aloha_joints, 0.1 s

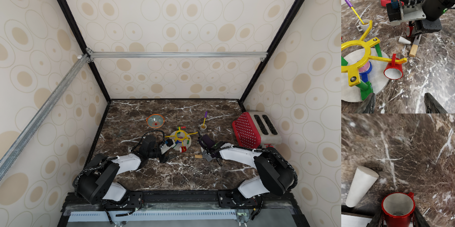R joints 35 86 39 -29 27 0, 260 -213 27, 43 -24 -87, 43 -79 43, 37. L joints -32 82 24 25 35 20, 235 37 95, 26 -86 -44, -95 -30 1, 62. Camera -120 66 885, 63 -2 -77, -2 -100 1
[-0.567, 1.433, 0.423, 0.439, 0.617, 0.347, 0.67, 0.607, 1.503, 0.676, -0.506, 0.472, -0.001, 0.40]

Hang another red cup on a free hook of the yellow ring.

[-0.561, 1.428, 0.444, 0.439, 0.626, 0.343, 0.68, 0.607, 1.503, 0.676, -0.507, 0.472, -0.001, 0.33]
